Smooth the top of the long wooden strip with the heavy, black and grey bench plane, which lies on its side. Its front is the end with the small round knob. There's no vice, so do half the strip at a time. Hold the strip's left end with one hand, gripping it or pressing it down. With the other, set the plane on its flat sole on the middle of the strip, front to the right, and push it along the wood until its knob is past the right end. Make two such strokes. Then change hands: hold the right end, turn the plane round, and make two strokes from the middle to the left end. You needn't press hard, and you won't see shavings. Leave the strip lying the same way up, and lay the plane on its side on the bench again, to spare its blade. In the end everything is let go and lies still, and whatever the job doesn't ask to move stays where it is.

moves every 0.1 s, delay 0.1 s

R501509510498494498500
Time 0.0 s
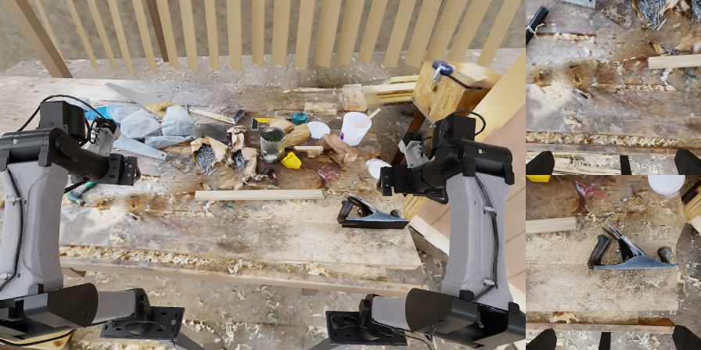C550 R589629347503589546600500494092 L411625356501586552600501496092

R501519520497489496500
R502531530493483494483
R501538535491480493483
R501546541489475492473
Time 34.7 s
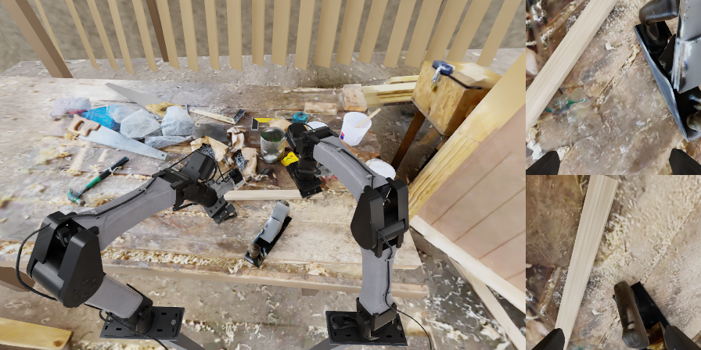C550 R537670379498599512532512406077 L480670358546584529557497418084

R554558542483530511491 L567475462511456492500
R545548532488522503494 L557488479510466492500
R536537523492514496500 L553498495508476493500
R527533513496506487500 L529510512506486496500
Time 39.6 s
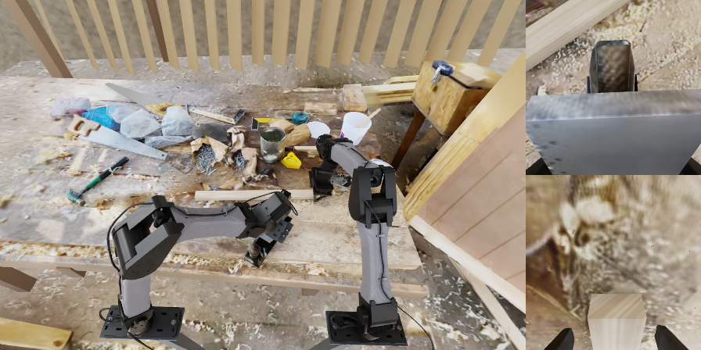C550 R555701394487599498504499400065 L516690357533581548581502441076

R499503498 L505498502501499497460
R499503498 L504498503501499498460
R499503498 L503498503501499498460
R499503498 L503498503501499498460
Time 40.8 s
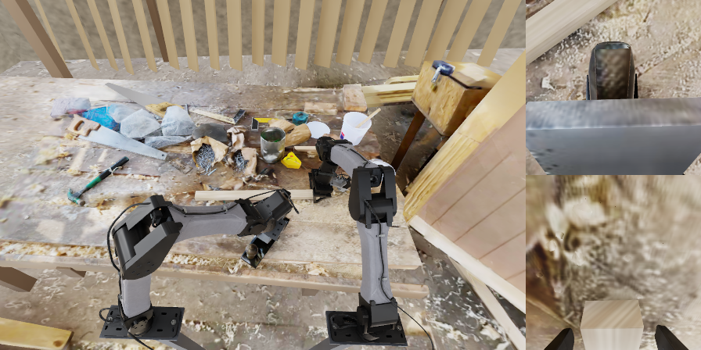C550 R555703393486599497503498400065 L514690356529584545581503441055

R500498501500500500460 L528430522515499481490
R500497501500500500460 L528429522515499481490
R500498501500500500460 L528429522515499481490
R500498500500500500466 L528429522516499481490
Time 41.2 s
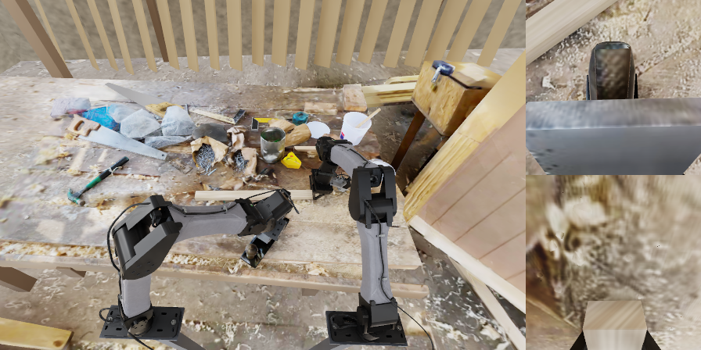C550 R555703393486599498503498400035 L514689356529584545581503441055

R500498500500500500466 L528429522515499481490
R500498500500500500466 L528429522515499481490
R500498500 L527430522515499481490
R500498500 L527432522515499481490
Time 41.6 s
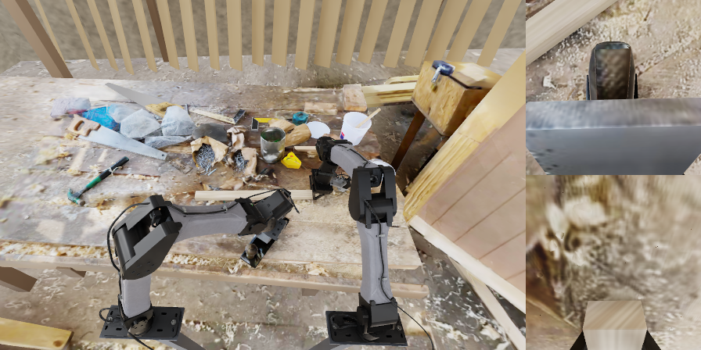C550 R555703393486599498503498400035 L514689356529585545581503441055

R500498500 L526436521515499481490
R500498500 L521443518514499483490
R500498500 L516451514512499485490
R500498500 L512459512510498487490
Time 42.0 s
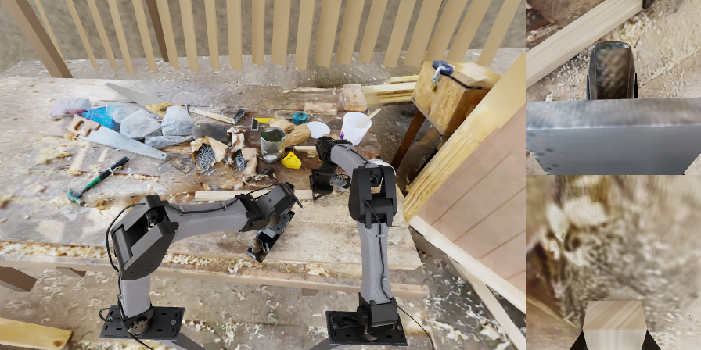C550 R555703393486599498503498400035 L518682358534581548581501442055

R500498500 L511468511509499489490
R500498500 L511478510507499492490
R500498501 L521476517508512490490
L530472524510525488490
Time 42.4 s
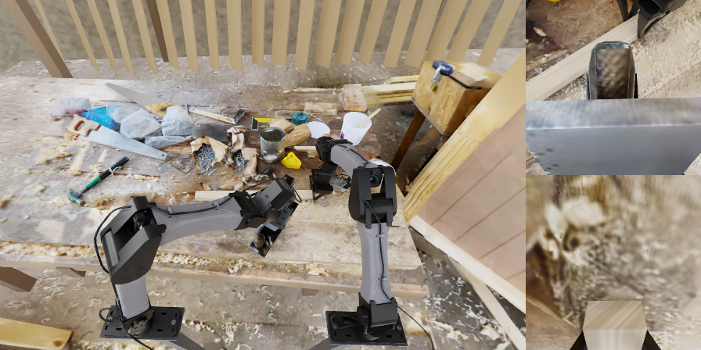C550 R555703393486599497503498400035 L519674360539575553581499442055

L526474529509538490490
L522477531508545491490
L518484528505548493490
L516495520502550495490
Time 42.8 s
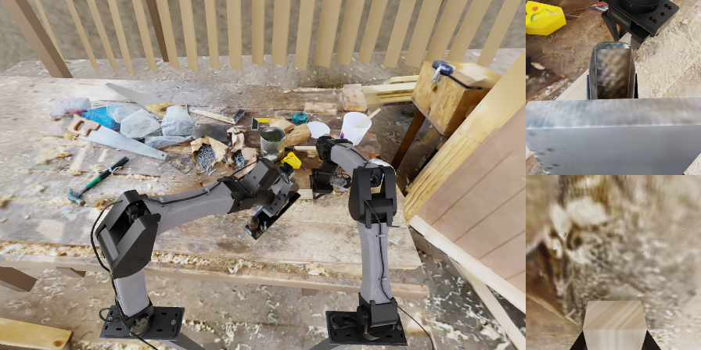C550 R555702393487599497503498400035 L518667370553572546566500425055

L515512510496551498490
L513529499490552500490
L510540489483552501490
L506543482479551500490
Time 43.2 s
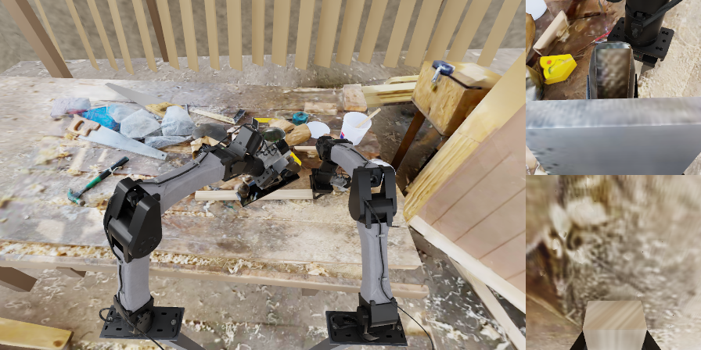C550 R555702393487599497503498400035 L514659385563570533539508408055

L501544483477543501490
L496542485477536502490
L500537491482523502490
L504535495486513501490
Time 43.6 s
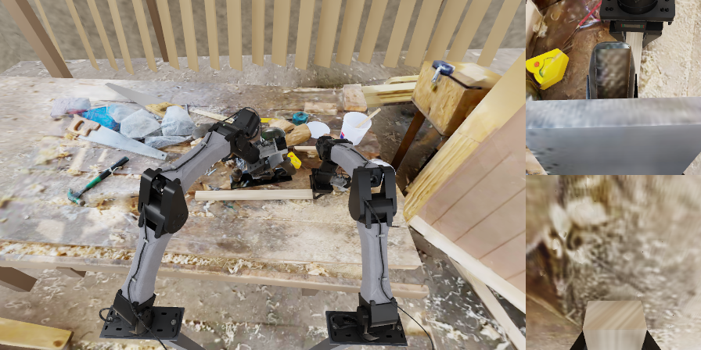C550 R555702393487599497503498400035 L510664396560579516513510401055

L509534482484509499490
L512535474481509497490
L516537468479511495490
L517538467478511494490
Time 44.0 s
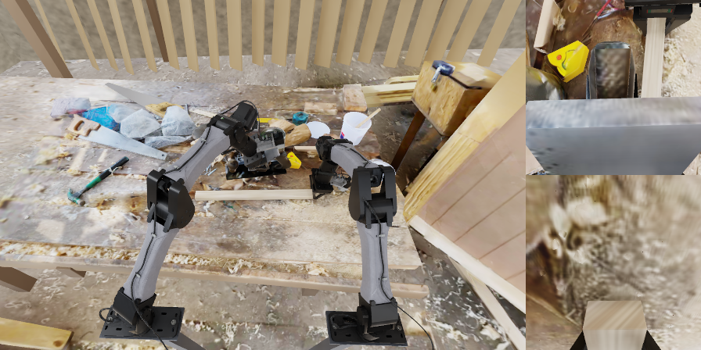C550 R555702393487599498503498400035 L507663402555581521513516402055

L518537468479511494490
L519536470480511493490
L519533471480511493490
L519526471482510492490
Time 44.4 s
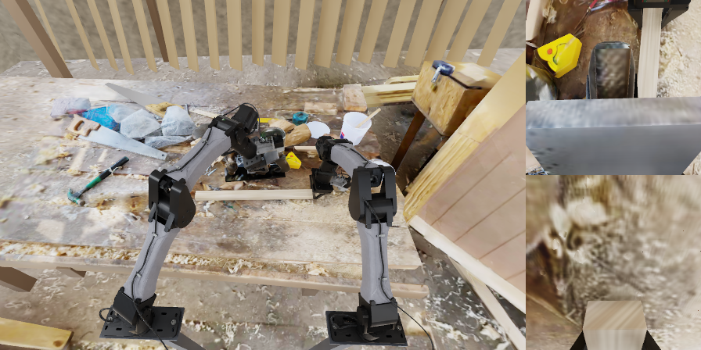C550 R555702393487599498503498400035 L507667401553583517512513402055

L519514473485509490490
L518498475488508489490
L517489478491507488490
L514489482492506489490
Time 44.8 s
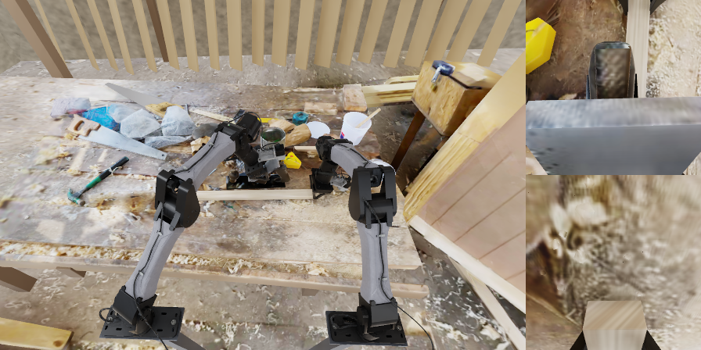C550 R555702393487599498503498400035 L508675398553585508508505400055

L511490485493504491490
L508491488494503492490
L505493490495502494490
L504494492496502495490
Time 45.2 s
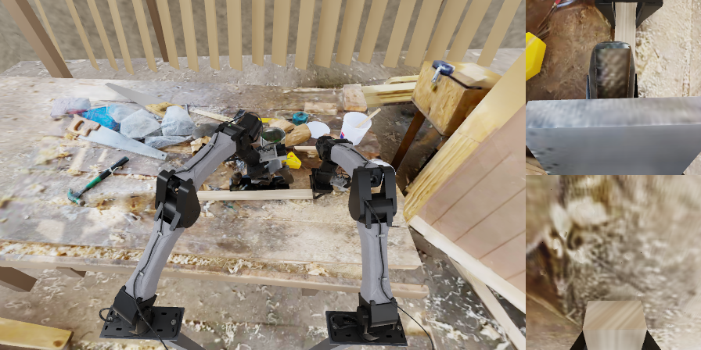C550 R555702393487599498503498400035 L510674395557582504505501400055

L502494494497501497490
L501493496
L500493498
L500494499
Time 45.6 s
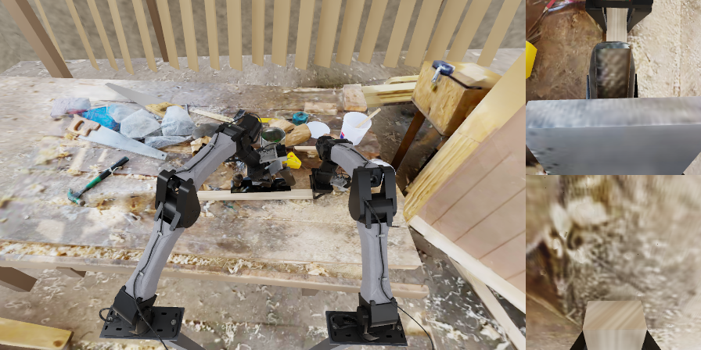C550 R555702393487599498503498400035 L511674394559581500504497400055

L499494500
L499495500
L499494500
L500494501
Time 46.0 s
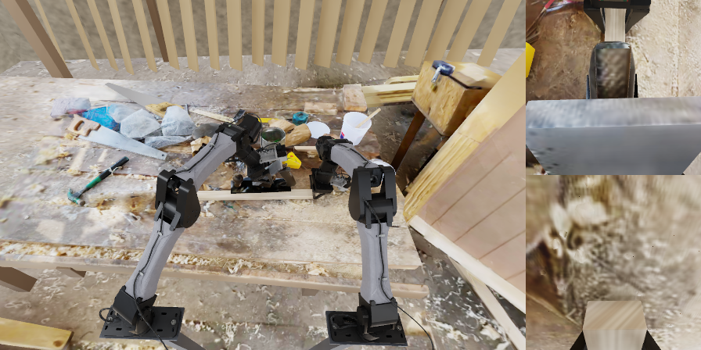C550 R555702393487599498503498400035 L511674393559581500504497400055

L500494501
L500494501
L500494501
L500494502
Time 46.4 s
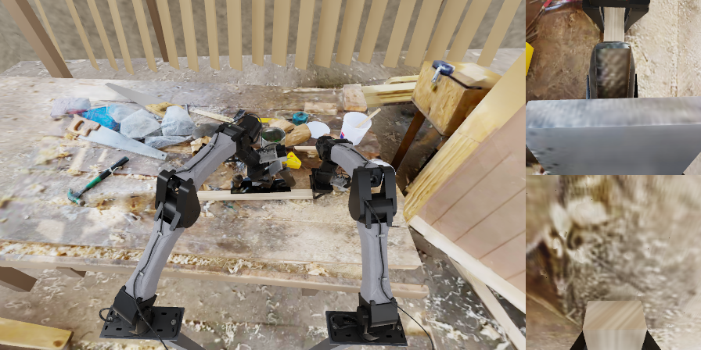C550 R555702393487599498503498400035 L511674393559581499504496400055

L500495502
L504500506505501497490
L509505510509502495490
L509518508508502495490
L507528506506502497490
L500535501503502500490
L494538497500502503490
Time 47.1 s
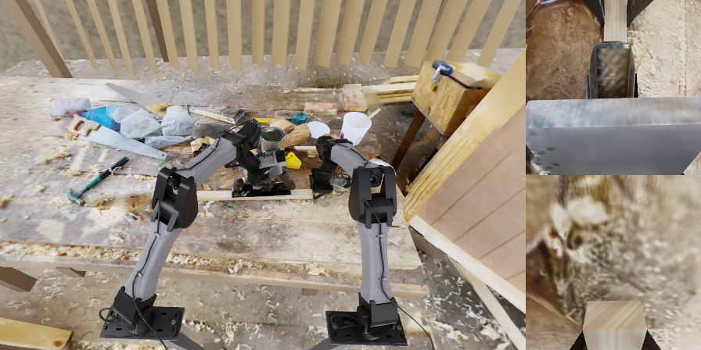C550 R555702393487599498503498400035 L511681393560580499503497400055

L474537492497502507490
L454541487494501511490
L432541479491502511490
L410541473487500512490
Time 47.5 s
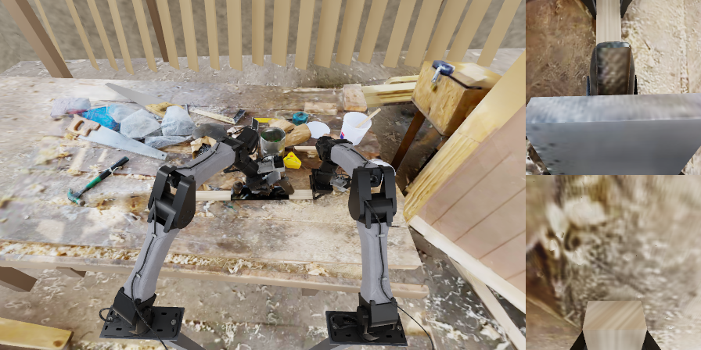C550 R555703393486599497503497400035 L509685391561579499499499400055

R501498500 L396540469484499513490
R501498501 L393539465482498513490
R502498501 L399537461481500511490
R502498501 L408535455481503509490
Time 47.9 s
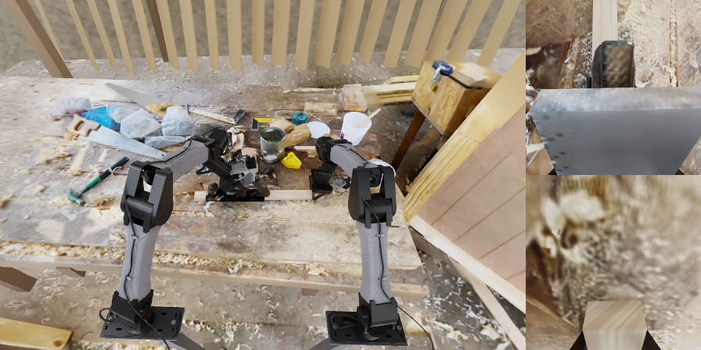C550 R554703393485599497503497400035 L484685390561579498501496400055

R502498501 L417534451479504508490
R501498501 L423531448478504507490
R502498501 L438529452478503507490
R502498501 L450526455478502507490
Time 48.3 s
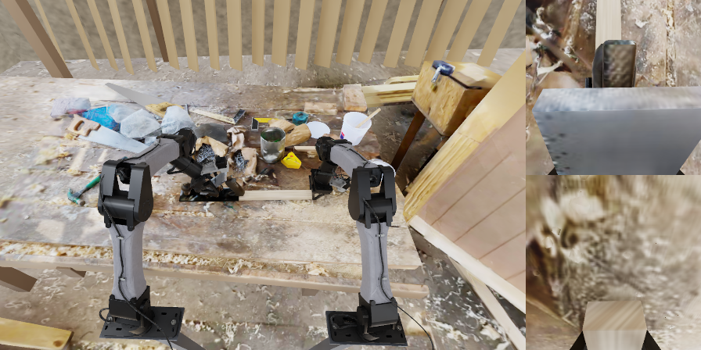C550 R554703393485599497503497400035 L461685390561579498502496400055

R501498500 L485510462479500503490
R501498500 L515492469480499498490
R501498500 L541484483484497498490
R501498500 L559478497488497499490
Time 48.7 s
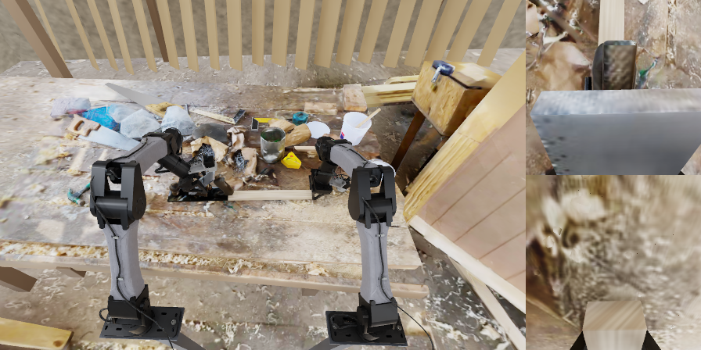C550 R554703393485599497503497400035 L454684391560580499505495400055

R501498500 L586487502492497500490
R501498500 L602502503493496501490
R501498500 L606521499491496502490
R501498500 L602534500489496504490
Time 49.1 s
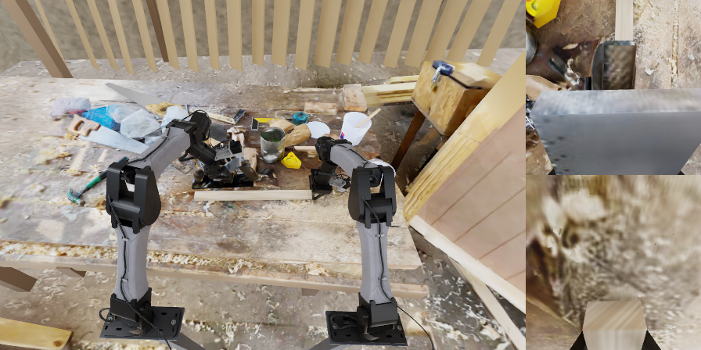C550 R554703393485599497503497400035 L482669394563578505504503400055

R501498500 L584548509492496505490
R501498500 L565556520496495506490
R501498500 L531569518497495507490
R501498500 L506575519497495508490
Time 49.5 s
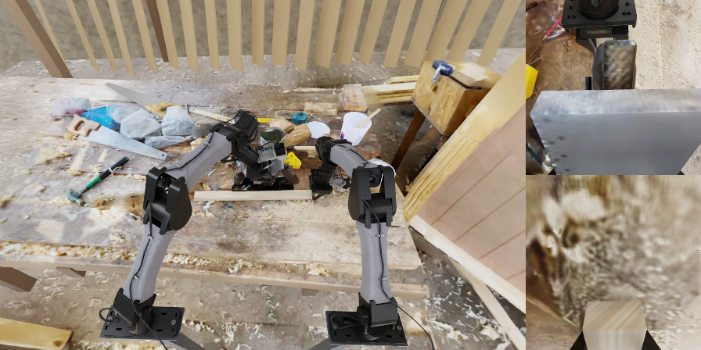C550 R554703393485599497503497400035 L514668390566575499498501400055

R501498500 L483576513496496511490
L472578507494498513490
L451576500493498515490
L432572493492499516490
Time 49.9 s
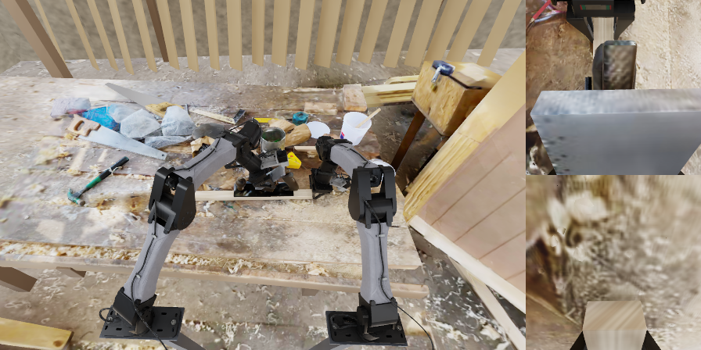C550 R554702393486599498503498400035 L513678390563578497500497400055

L416558484491500514490
L403539476490500513490
R501498500 L393538471487499514490
R502498500 L395537468485500513490
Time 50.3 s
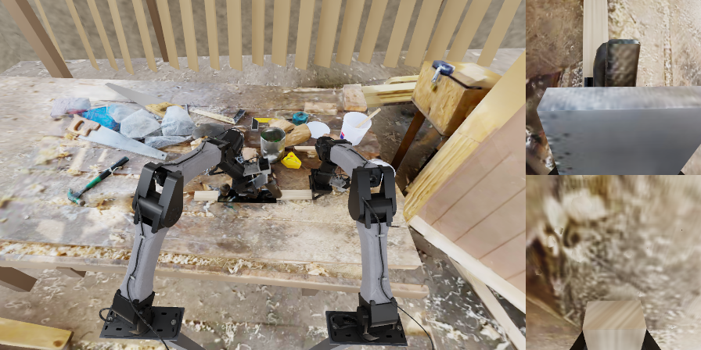C550 R554703393486599497503498400035 L495685389562578495499495400055

R501498500 L404534462484502511490
R500498499 L412535455482504510490
R500499499 L422531451480505508490
L425530449478504507490
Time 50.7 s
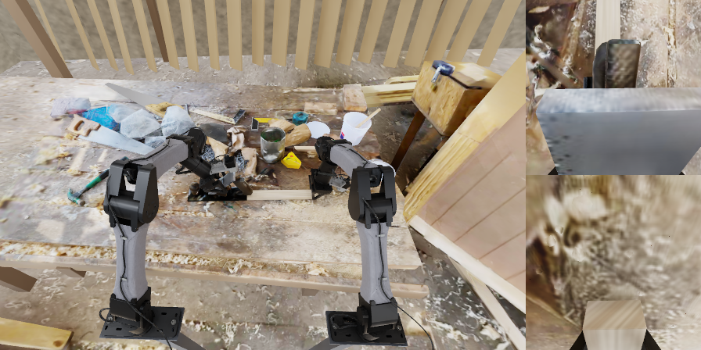C550 R554703393486599498503498400035 L468685390561579498502496400055

L448525454478503505490
L471519459478502503490
L496501466479502499490
L514481473481503495490
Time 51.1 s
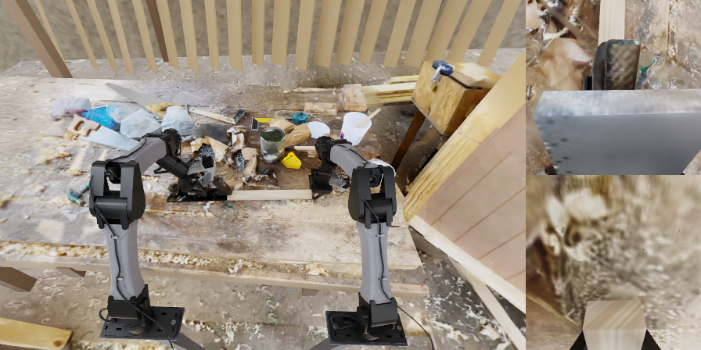C550 R554703393486599498503498400035 L451685390560580499505495400055

L517473484485503495490
L516476493488502495490
L512496487485502495490
L509516477480501496490
